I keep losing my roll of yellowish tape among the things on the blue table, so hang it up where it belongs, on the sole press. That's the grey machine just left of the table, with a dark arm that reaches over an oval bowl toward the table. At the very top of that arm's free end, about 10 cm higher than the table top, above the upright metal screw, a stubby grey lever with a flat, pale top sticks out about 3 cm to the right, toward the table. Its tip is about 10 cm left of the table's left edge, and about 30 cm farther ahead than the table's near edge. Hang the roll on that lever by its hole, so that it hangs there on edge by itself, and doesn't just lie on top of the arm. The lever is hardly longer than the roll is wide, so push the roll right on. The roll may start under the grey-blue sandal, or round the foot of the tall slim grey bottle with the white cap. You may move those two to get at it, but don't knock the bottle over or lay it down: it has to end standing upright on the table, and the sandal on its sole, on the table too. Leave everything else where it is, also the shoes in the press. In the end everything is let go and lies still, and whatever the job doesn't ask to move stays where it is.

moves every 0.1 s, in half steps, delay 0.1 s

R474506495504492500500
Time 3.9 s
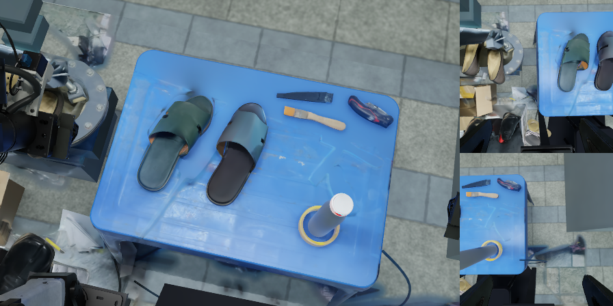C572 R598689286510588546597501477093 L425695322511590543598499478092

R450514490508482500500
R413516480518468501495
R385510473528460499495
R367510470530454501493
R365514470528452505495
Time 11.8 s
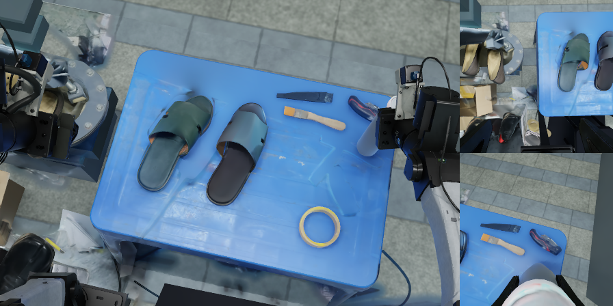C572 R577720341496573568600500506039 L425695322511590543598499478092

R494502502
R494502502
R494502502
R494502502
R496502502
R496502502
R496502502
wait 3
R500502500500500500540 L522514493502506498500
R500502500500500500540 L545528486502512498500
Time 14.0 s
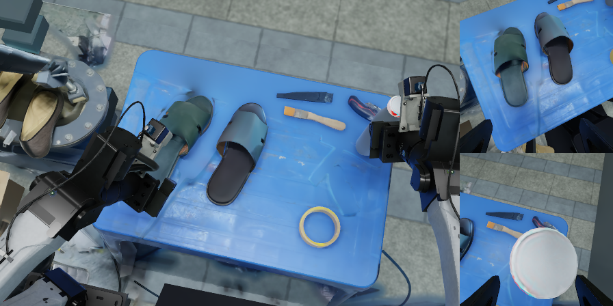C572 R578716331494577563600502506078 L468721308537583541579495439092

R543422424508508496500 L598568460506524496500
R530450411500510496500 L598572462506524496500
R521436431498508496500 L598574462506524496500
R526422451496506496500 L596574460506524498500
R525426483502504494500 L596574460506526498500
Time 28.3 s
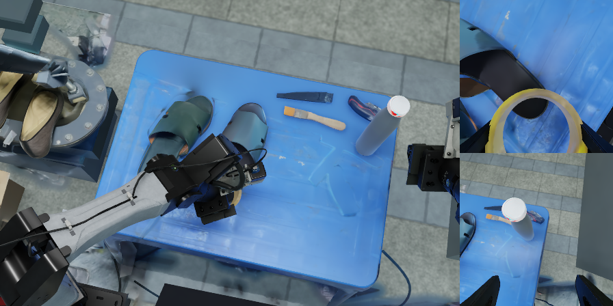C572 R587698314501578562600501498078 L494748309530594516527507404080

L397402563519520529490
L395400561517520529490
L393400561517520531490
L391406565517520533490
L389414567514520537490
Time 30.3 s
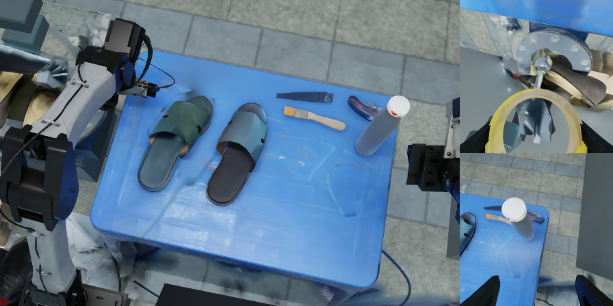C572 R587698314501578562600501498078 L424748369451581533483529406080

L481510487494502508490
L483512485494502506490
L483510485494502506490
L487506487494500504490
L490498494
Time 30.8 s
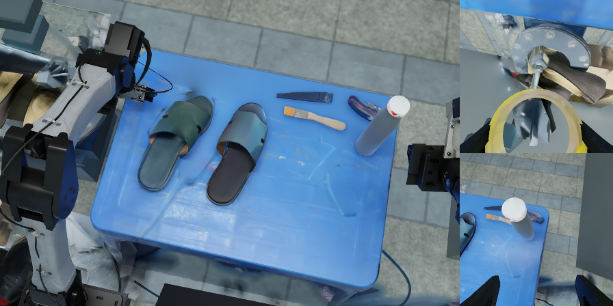C572 R587698314501578562600501498078 L422750368449580532481525405080

L496496498
L498498498
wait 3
L480498501
L460498506
L443496511500502502490
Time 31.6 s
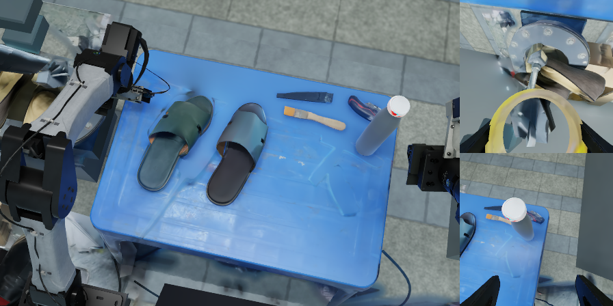C572 R587698314501578562600501498078 L420751367448580530481524405080

L445492516
L461490512
L473490511502506498490
L481488511504506498490
L485486513504506496490
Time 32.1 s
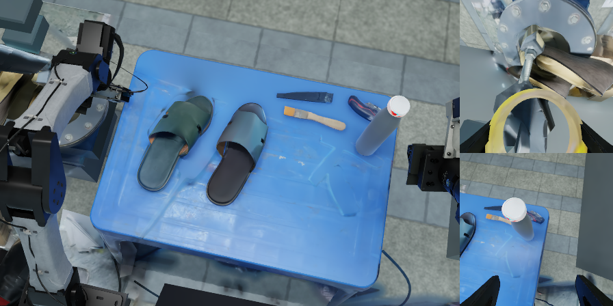C572 R587698314501578562600501498078 L408752369445579528481522404080

L492486510504504496490
L500492510506504494490
L504498510508502494490
L504498508506502496490
L502498506504500496490
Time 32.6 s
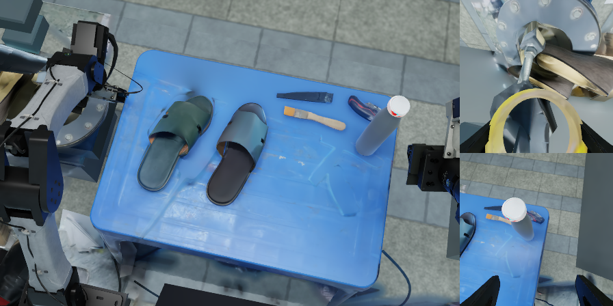C572 R587698314501578562600501498078 L406753369446579529480521404080

L502502508506500496490
L502502508506500496490
L502502506504500496490
L502500506
L502500506
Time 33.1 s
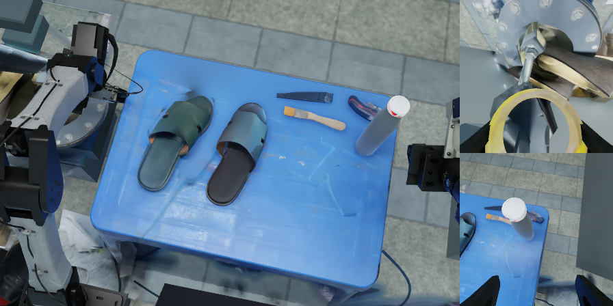C572 R587698314501578562600501498078 L406754370446579530479522405080

L502500506
L502500506
L500500506
hold
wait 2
L500500500502500498514
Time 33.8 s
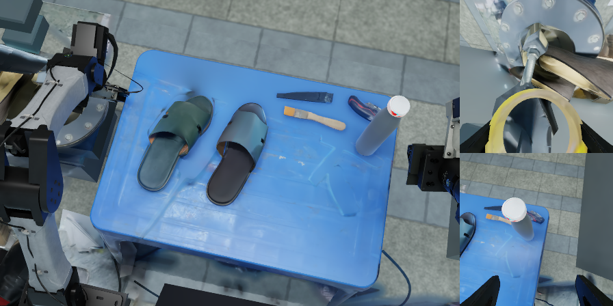C572 R587698314501578562600501498078 L407754370447579531479523405080

L500500500502500498513
L500500498500500498511
L504498498
L506474498
L508454498
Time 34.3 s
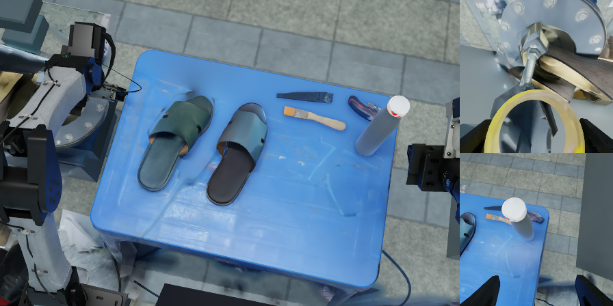C572 R587698314501578562600501498078 L406754370447579531480524405091

L514424503
L521396515510502500500
L543382518514502499500
L561382513516500499500
L576400511516500499500
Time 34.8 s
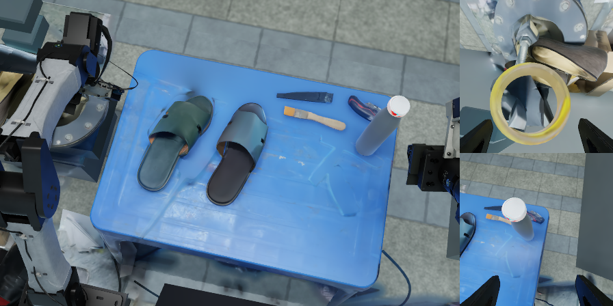C572 R587698314501578562600501498078 L407743367447581525480517404091

L574418509516500501500
L546442510516496501500
L524458511514496503500
L510468510512496503500
L510470510512498503500
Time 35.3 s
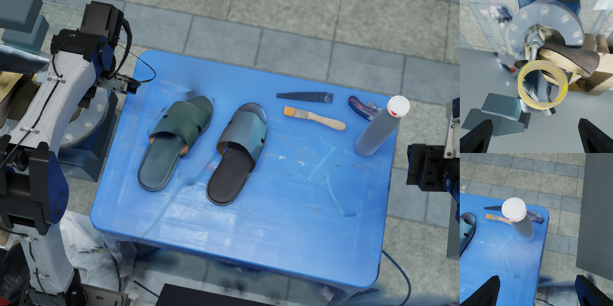C572 R587698314501578562600501498078 L416735366448581528480520404091

L509470512510498502500
L509470512510498502500
L510474510508500502500
L508488504
L504494500
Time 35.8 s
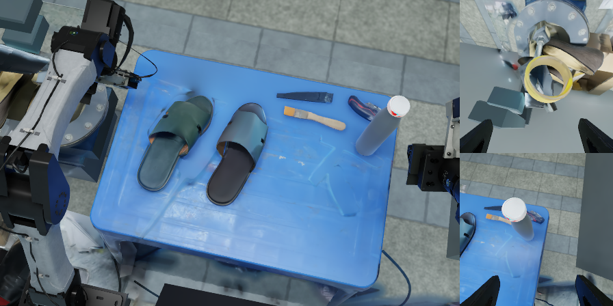C572 R587698314501578562600501498078 L417732368447579530481523405091

L500496500
hold
hold
hold
hold
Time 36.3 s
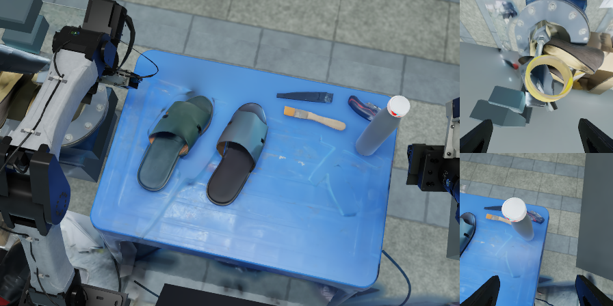C572 R587698314501578562600501498078 L417731368447579531480524405091

hold
hold
hold
hold
hold
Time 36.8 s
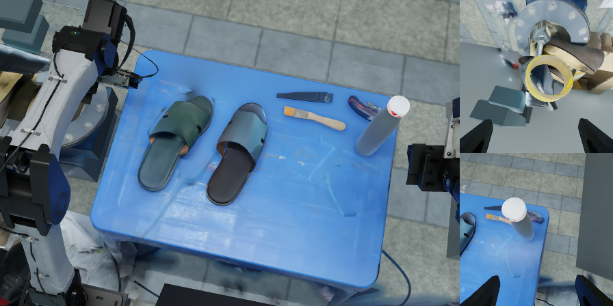C572 R587698314501578562600501498078 L417731368447579531480524405091

hold
hold
hold
hold
hold
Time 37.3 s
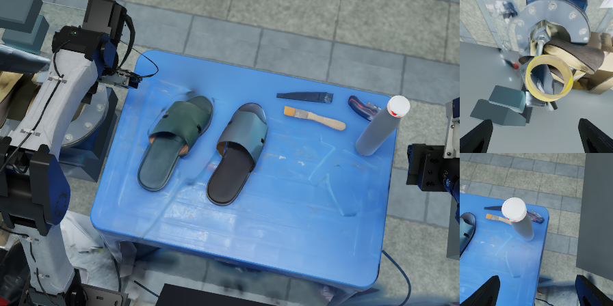C572 R587698314501578562600501498078 L417731368447579531480524405091

done
